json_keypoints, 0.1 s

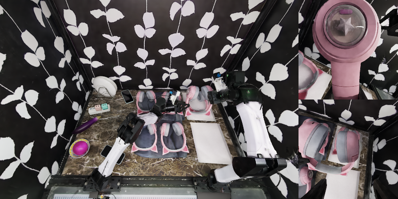R 383 -319 349, 67 -7 -74, 16 -96 24, 71. L 424 -199 204, 8 -99 15, -86 1 52, 31. Camera -109 58 897, 64 -1 -77, 0 -100 2
{"right": {"points": [302.9, -310.5, 438.4, 375.6, -275.7, 338.4, 390.3, -363.2, 360.4]}, "left": {"points": [413.8, -80.3, 186.1, 401.9, -198.5, 216.9, 445.5, -198.8, 190.5]}}

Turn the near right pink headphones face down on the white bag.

{"right": {"points": [279.3, -311.4, 418.1, 349.1, -275.2, 314.9, 352.4, -372.5, 330.1]}, "left": {"points": [412.7, -81.2, 182.1, 413.8, -200.2, 200.4, 433.5, -198.8, 197.2]}}
